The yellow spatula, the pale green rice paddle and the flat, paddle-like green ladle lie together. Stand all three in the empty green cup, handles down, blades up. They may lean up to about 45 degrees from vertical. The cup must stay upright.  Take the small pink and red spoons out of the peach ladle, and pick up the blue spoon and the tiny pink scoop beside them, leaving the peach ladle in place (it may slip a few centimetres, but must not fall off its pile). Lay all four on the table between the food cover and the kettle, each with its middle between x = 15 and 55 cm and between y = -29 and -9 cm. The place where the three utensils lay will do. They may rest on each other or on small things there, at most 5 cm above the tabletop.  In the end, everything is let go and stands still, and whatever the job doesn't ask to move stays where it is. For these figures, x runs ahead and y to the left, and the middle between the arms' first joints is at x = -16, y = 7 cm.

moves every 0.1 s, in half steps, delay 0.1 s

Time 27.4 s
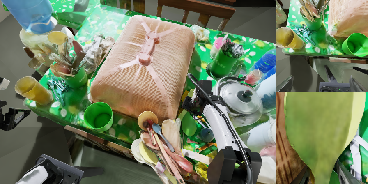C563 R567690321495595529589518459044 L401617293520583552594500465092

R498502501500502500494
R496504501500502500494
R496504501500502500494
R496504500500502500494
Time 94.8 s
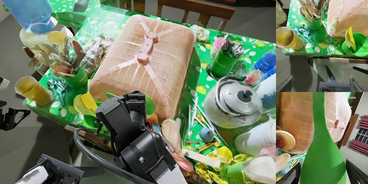C563 R501617297511562578488423562075 L401617293520583552594500465092

R455460490516472459500
R456466487514472458500
R456474487513472456500
R454476488513474456500
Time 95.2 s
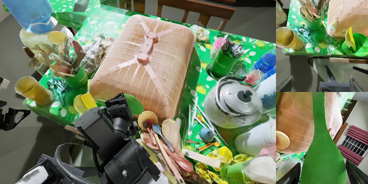C563 R492614295507556583468423555075 L401617293520583552594500465092

R456478485512474454500
R458490486510474453500
R461492487508476456500
R478492494507484467500
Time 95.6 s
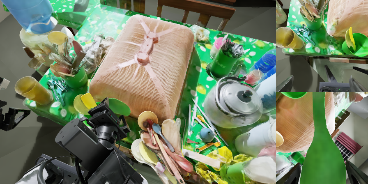C563 R481614292504551586443430543075 L401617293520583552594500465092

R486500497506490472500
R489502498504492477500
R490508497502494478500
R490510497503494480500
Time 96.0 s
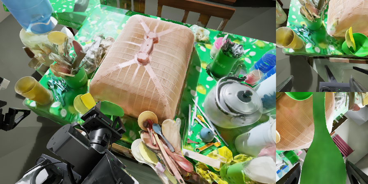C563 R477616291503550587432438538075 L401617293520583552594500465092

R493506498503496481500
R495502498502496484500
R496502500502498484500
R497504499503498486500
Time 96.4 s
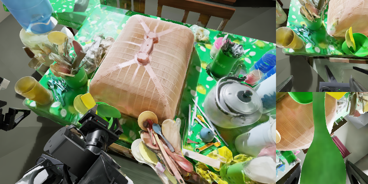C563 R475619290503550586427442536075 L401617293520583552594500465092

R497500499503498486500
R502494499503500490500
R504490500503500492500
R505488502504502494500
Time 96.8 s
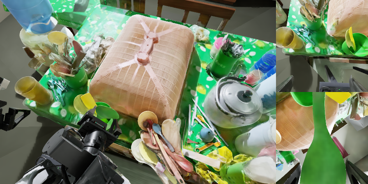C563 R474621289504551586424446535075 L401617293520583552594500465092

R507486502504502494500
R507486502504502494500
R505486502504502494500
R505486502504502494500
R505486502
R505484502
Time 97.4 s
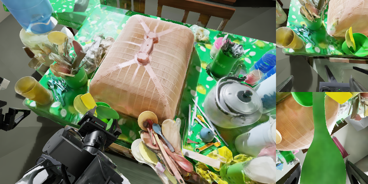C563 R474621289504551586423447536075 L401617293520583552594500465092

R506482500
R506482500
R506482500
R507482502
R501496502504500494500
R493512505502500493500
R482540509500498489500
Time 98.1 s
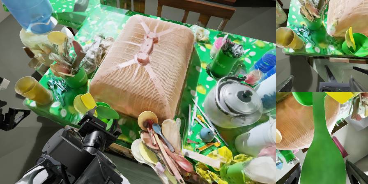C563 R474622289505551586423448535075 L401617293520583552594500465092

R472566511498496484500
R481556507499498486500
R481558507498498484500
R478554511500498485500
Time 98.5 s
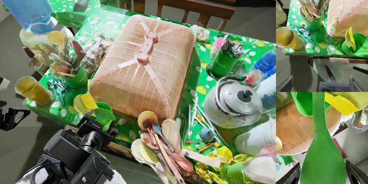C563 R470631291506552585419453535075 L401617293520583552594500465092

R484540508501498487500
R485550506500498485500
R486546508501498487500
R488536507502498489500
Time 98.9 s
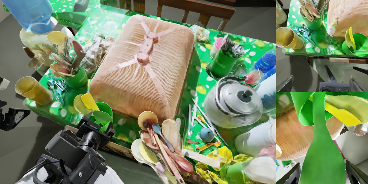C563 R467639292507552585417456534075 L401617293520583552594500465092

R490536506499498487500
R490532506499498487500
R490526506500498489500
R492512507502500493500
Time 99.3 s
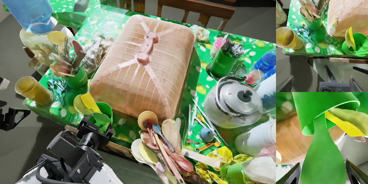C563 R464646292509553584414461534075 L401617293520583552594500465092

R492504507505500496500
R490498508506500498500
R490498508505500496500
R492504507504500494500
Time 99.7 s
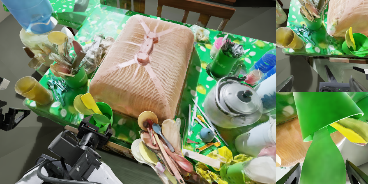C563 R463650292510554584413464533075 L401617293520583552594500465092

R492498507
R492492507
R490492508506500500500
R492492507
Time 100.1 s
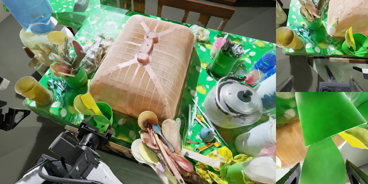C563 R463653293511554583412466533075 L401617293520583552594500465092

R494492507
R496488506
R496486506
R496486506
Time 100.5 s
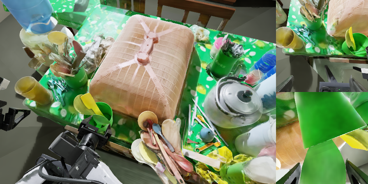C563 R462654293511554584412466533075 L401617293520583552594500465092

R496486506
R496486506
R497486508
R496486506
R496484506
R496484506
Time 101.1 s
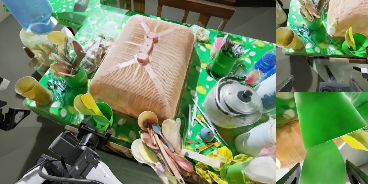C563 R462654293511553584412467533075 L401617293520583552594500465092

R496484506
R495486504
R495484504
R495484504
R496482506
R496482506
R495484504
R497486503
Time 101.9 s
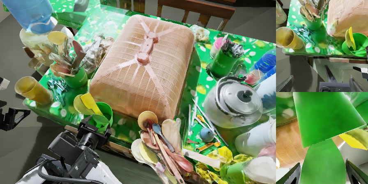C563 R462653293511553584412467533075 L401617293520583552594500465092

R497488503
R497488503
R497488503
R497486503
R497486503
R497486503
R497488503
R497488503
R499490503
R499492503
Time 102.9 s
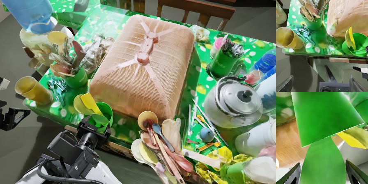C563 R462653293511552584412466533075 L401617293520583552594500465092

R499492503
R499492503
R499492503
R501492502
R500496500
hold
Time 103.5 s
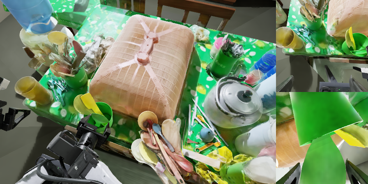C563 R461652294511552585412465532075 L401617293520583552594500465092

hold
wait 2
R502500499499500498516
R502500499499500498516
R500500500500500500509
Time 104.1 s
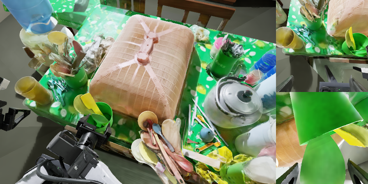C563 R462652294511552585412466532086 L401617293520583552594500465092

hold
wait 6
R500490494
R498478490
R496452480
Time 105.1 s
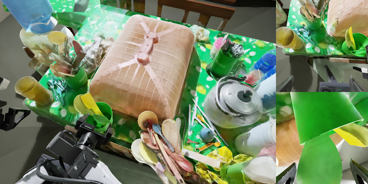C563 R462651294511552585412466532091 L401617293520583552594500465092

R494428474
R502422478502504510500
R512422482500508515500
R536434494496518523500
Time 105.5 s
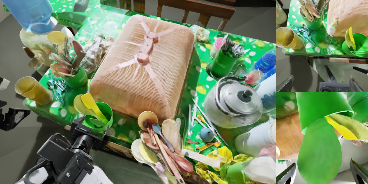C563 R461644289512554583410470532091 L401617293520583552594500465092

R551442504493524533500
R568458514490530540500
R585460525487536548500
R594454526486540553500
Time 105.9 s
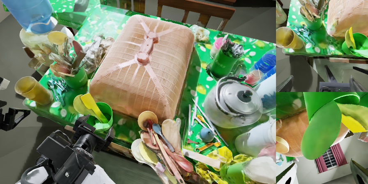C563 R468641289517560578416467543091 L401617293520583552594500465092

R591444518488540556500
R581444505490540557495
R576452496492540557495
R573462489491542555490
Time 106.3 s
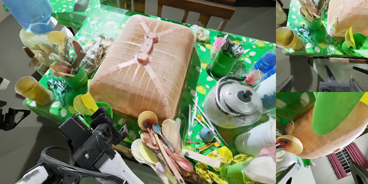C563 R482638292520569569434458562088 L401617293520583552594500465092

R576474479490542551492
R576490470487544548488
R575498466486544546491
R572500465486546546488
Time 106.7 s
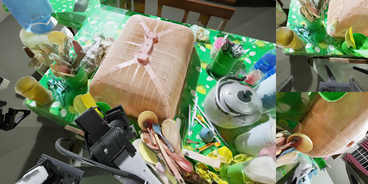C563 R493636291519576562457449575073 L401617293520583552594500465092

R572498463486546546492
R572498463488546546488
R571498462487546544492
R570498460487546544488
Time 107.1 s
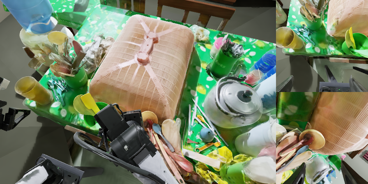C563 R503637287518583553484449584057 L401617293520583552594500465092

R570500460485546544491
R569500458485546544488
R567502457485546544492
R562502456485546544488
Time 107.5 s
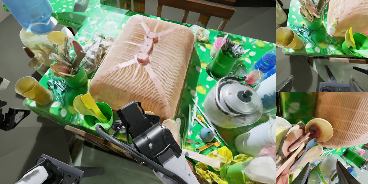C563 R513638284515587546508452588043 L401617293520583552594500465092

R562504454485546544492
R558506456485546544490
R553508454484546543494
R545512455482546541494
